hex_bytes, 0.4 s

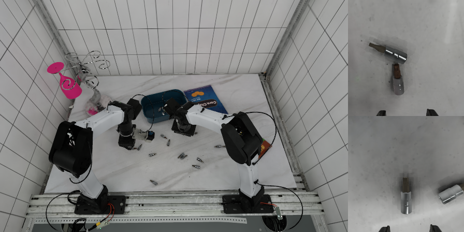R 45 861 500, 5 96 26, 96 3 -29, 33. L -208 852 425, -4 100 -8, 2 -8 -100, 33. Camera 909, 0 82 57, 100 1 0

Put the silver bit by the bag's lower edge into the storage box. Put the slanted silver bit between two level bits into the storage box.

7F180692786083B7E7A367CD7D095B87B8387FCA4C
